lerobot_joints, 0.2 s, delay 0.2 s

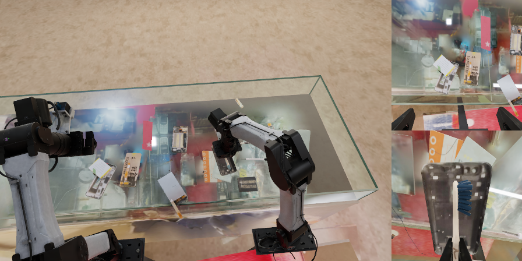R joints 27 114 81 -57 0 17, 327 -133 43, 0 1 -100, 18 -98 0, 8. L joints 14 76 97 -85 7 11, 267 346 310, 45 0 -89, 1 -100 1, 95. Camera -99 7 923, 54 -3 -84, -7 -100 -2
{"right_j1.pos": 27.2, "right_j2.pos": 114.0, "right_j3.pos": 81.1, "right_j4.pos": -56.9, "right_j5.pos": 0.2, "right_j6.pos": 16.7, "right_grip.pos": 9, "left_j1.pos": 13.8, "left_j2.pos": 75.8, "left_j3.pos": 96.8, "left_j4.pos": -84.8, "left_j5.pos": 6.6, "left_j6.pos": 11.3, "left_grip.pos": 100}

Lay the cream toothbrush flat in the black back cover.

{"right_j1.pos": 27.1, "right_j2.pos": 116.4, "right_j3.pos": 78.2, "right_j4.pos": -51.4, "right_j5.pos": 0.4, "right_j6.pos": 16.7, "right_grip.pos": 3, "left_j1.pos": 13.8, "left_j2.pos": 75.8, "left_j3.pos": 96.8, "left_j4.pos": -84.8, "left_j5.pos": 6.6, "left_j6.pos": 11.3, "left_grip.pos": 100}
